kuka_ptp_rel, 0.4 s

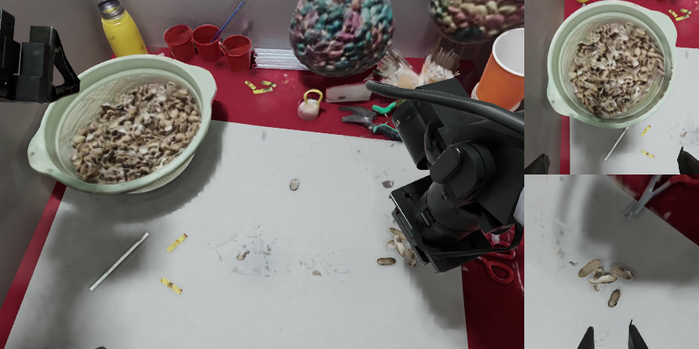R joints 20 78 54 -64 6 83, 217 -168 87, 8 -8 -99, -89 -45 -4, 23. L joints 12 78 98 -83 6 12, 280 271 297, 46 0 -89, -2 -100 -1, 92. Camera 51 5 551, 48 7 -88, 8 -100 -4

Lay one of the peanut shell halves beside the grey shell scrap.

R: PTP_REL {A1 1.76, A2 3.00, A3 -2.58, A4 3.31, A5 -2.36, A6 10.07}
R: GRIP(22.8)
